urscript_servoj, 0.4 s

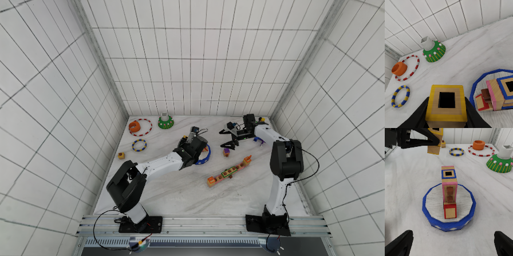R joints 11 117 90 -45 -65 -72, 413 -113 158, 4 91 -41, 100 -4 0, 91. L joints -46 94 64 -14 -50 -9, 379 98 192, 87 20 -45, -1 -91 -42, 31. Camera -129 61 893, 65 0 -76, 0 -100 0
servoj([0.1946, 2.0468, 1.5634, -0.7924, -1.1265, -1.2513]) # right
rq_move(2) # right
servoj([-0.8009, 1.6453, 1.1107, -0.2369, -0.8695, -0.1494]) # left
rq_move(170) # left

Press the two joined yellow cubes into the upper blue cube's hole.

servoj([0.1851, 2.0872, 1.5605, -0.7987, -1.2262, -1.3037]) # right
rq_move(1) # right
servoj([-0.8504, 1.7210, 1.1833, 0.0489, -0.8862, -0.2685]) # left
rq_move(255) # left
